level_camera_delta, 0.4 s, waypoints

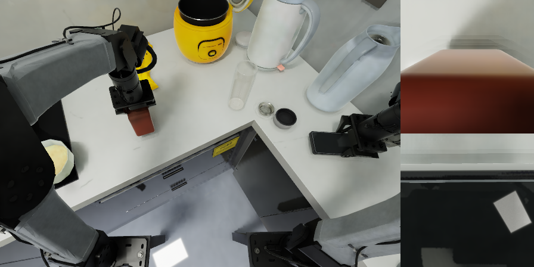R 432 502 226, -4 100 6, -8 6 -99, 73. L -187 464 324, -13 98 14, 93 7 35, 60. Camera 549, 1 89 46, 100 -1 0

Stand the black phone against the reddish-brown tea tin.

R436473515523490499487 L499473503509526496486
